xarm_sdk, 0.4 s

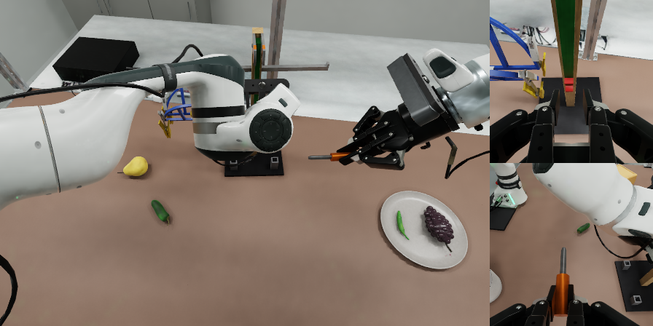R 474 -162 427, -11 67 -73, 99 16 0, 17. L 689 30 287, 73 12 -67, 16 -99 0, 30. Camera 147 -15 839, 56 9 -82, 15 -99 0
right.set_servo_cartesian([474.3, -162.2, 426.6, 179.7, -42.9, 99.5])
right.set_gripper_position(166)
left.set_servo_cartesian([689.1, 29.9, 287.1, -179.7, -48.0, 9.1])
left.set_gripper_position(291)

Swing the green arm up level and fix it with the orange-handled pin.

right.set_servo_cartesian([475.8, -161.2, 426.4, 179.8, -43.1, 99.4])
right.set_gripper_position(0)
left.set_servo_cartesian([689.9, 31.1, 290.0, -179.9, -48.2, 9.2])
left.set_gripper_position(294)
